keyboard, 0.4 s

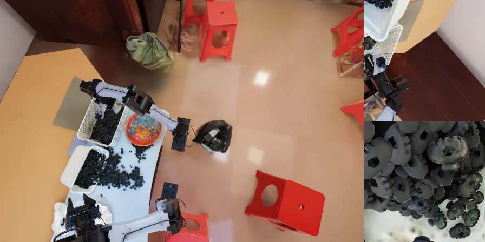R -445 1057 415, -10 99 -4, -95 -9 31, 22. L -399 758 -81, -59 46 66, -74 -63 -22, 47. Camera 1115, 0 96 29, 100 0 0

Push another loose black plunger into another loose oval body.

R> a1 f13 w6 i1 x22
